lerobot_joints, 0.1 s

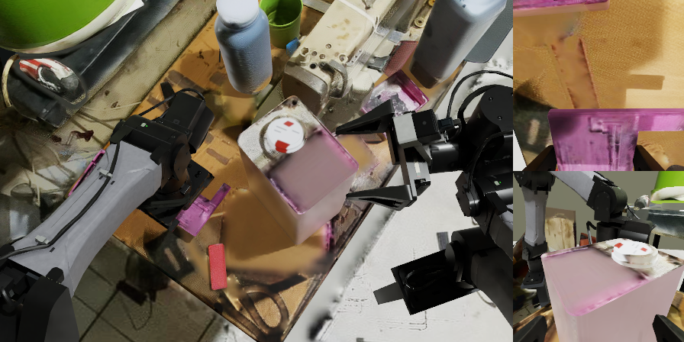R joints -8 42 14 20 -85 -9, 179 -161 217, 22 97 0, 97 -22 1, 89. L joints -42 108 80 -65 -2 -79, 252 92 54, -2 8 -100, 59 -81 -7, 63. Camera 7 -11 853, 30 -4 -95, -32 -94 -6
{"right_j1.pos": -8.3, "right_j2.pos": 41.9, "right_j3.pos": 14.2, "right_j4.pos": 20.1, "right_j5.pos": -85.0, "right_j6.pos": -8.6, "right_grip.pos": 97, "left_j1.pos": -42.5, "left_j2.pos": 108.5, "left_j3.pos": 80.0, "left_j4.pos": -64.8, "left_j5.pos": -1.8, "left_j6.pos": -78.6, "left_grip.pos": 68}

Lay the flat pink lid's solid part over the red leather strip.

{"right_j1.pos": -8.3, "right_j2.pos": 41.9, "right_j3.pos": 14.2, "right_j4.pos": 20.1, "right_j5.pos": -85.0, "right_j6.pos": -8.6, "right_grip.pos": 97, "left_j1.pos": -44.1, "left_j2.pos": 100.5, "left_j3.pos": 75.6, "left_j4.pos": -64.3, "left_j5.pos": 1.1, "left_j6.pos": -64.6, "left_grip.pos": 57}
